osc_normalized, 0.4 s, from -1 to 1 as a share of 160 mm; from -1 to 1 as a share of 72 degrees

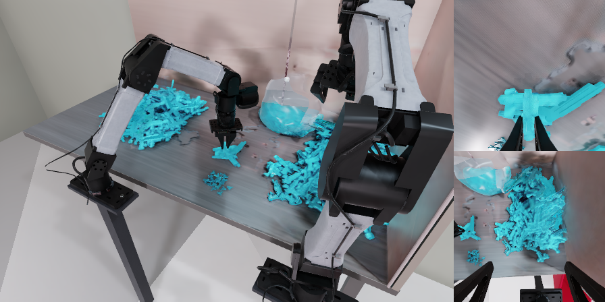R 280 -258 317, 50 -1 -87, -3 -100 -1, 95. L 342 85 34, -3 2 -100, 65 -76 -4, 16. Camera -314 -297 602, 68 39 -62, 50 -87 0

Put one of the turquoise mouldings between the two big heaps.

[0.000, 0.000, 0.000, 0.000, 0.000, 0.000, -1.00, -0.075, 0.073, 0.079, -0.001, 0.001, -0.311, 0.81]
